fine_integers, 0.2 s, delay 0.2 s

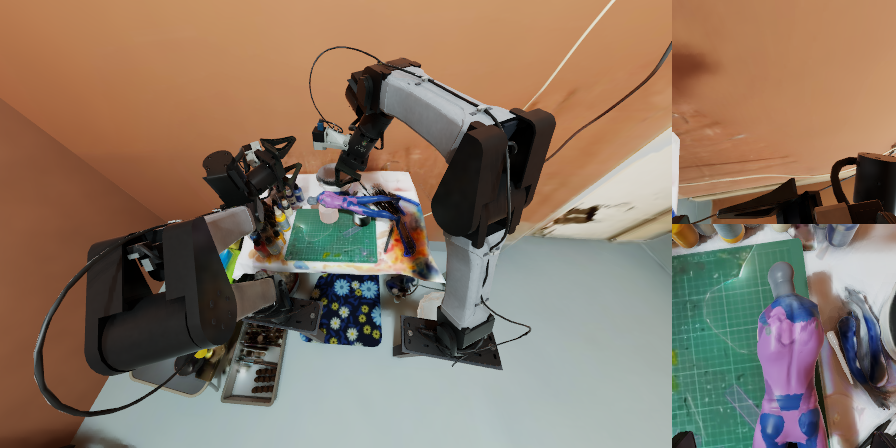R 338 83 201, 0 48 -88, 100 -5 -2, 79. L 338 208 262, 85 -52 7, -13 -9 99, 84. Camera -81 -1 548, 57 17 -80, 17 -98 -9
33821,8278,20061,-19901,-18860,-4847,7919,33813,20783,26163,14301,6688,9299,8391

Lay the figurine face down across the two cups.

33857,8201,20576,-19746,-18817,-4981,7888,33813,20783,26165,14296,6667,9318,8492
